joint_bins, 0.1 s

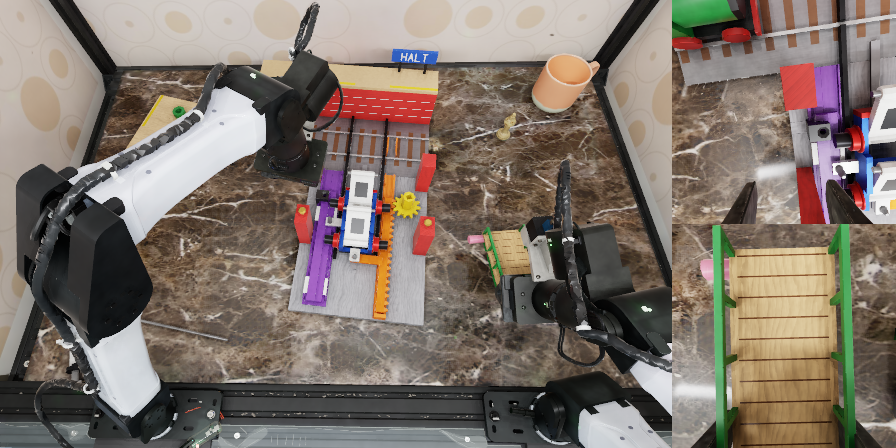R joints 13 46 28 -48 3 8, 181 -274 70, 38 4 -93, 7 -100 -2, 67. L joints -33 114 98 -62 -7 -19, 373 88 121, 23 -1 -97, -22 -97 -4, 46. Camera -3 5 702, 43 3 -90, 1 -100 -3

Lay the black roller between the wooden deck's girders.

128 128 128 128 128 128 71 136 127 129 126 131 139 114
